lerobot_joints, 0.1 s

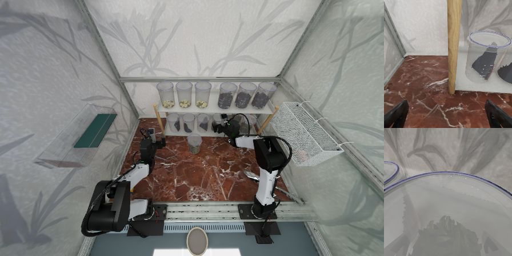R joints 12 121 69 37 -12 -4, 565 -145 127, 88 40 -25, 41 -91 -1, 88. L joints -2 77 28 35 -4 -1, 402 300 170, 97 4 -26, 4 -100 0, 93. Camera -53 61 802, 64 0 -77, -1 -100 0
{"right_j1.pos": 12.1, "right_j2.pos": 120.9, "right_j3.pos": 69.1, "right_j4.pos": 36.7, "right_j5.pos": -11.6, "right_j6.pos": -3.6, "right_grip.pos": 94, "left_j1.pos": -2.2, "left_j2.pos": 77.4, "left_j3.pos": 27.8, "left_j4.pos": 35.0, "left_j5.pos": -3.8, "left_j6.pos": -1.0, "left_grip.pos": 100}

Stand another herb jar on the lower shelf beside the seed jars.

{"right_j1.pos": 11.8, "right_j2.pos": 120.6, "right_j3.pos": 69.9, "right_j4.pos": 35.9, "right_j5.pos": -11.8, "right_j6.pos": -3.9, "right_grip.pos": 51, "left_j1.pos": -2.2, "left_j2.pos": 77.4, "left_j3.pos": 27.8, "left_j4.pos": 35.0, "left_j5.pos": -3.8, "left_j6.pos": -1.0, "left_grip.pos": 100}
